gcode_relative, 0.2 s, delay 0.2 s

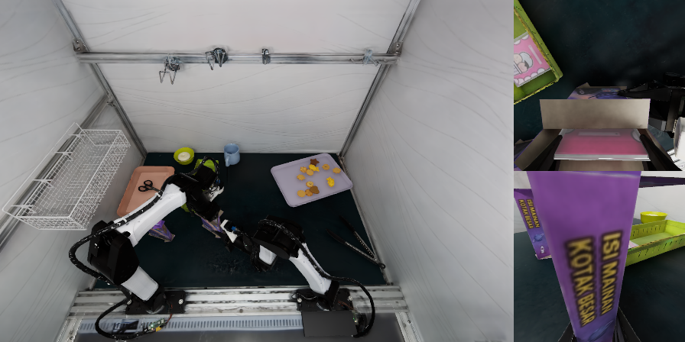R 263 97 46, 54 83 -12, 84 -54 0, 26. L 290 134 158, 16 -10 -98, -55 -83 0, 72. Camera -125 -41 927, 63 -2 -78, -2 -100 1

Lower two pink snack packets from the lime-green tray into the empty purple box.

T1 G91 G1 X0.0 Y0.0 Z0.0 A0.0 B0.0 C0.0 S20.7
T2 G91 G1 X0.2 Y-0.4 Z-0.1 A0.0 B-0.3 C0.0 S68.4
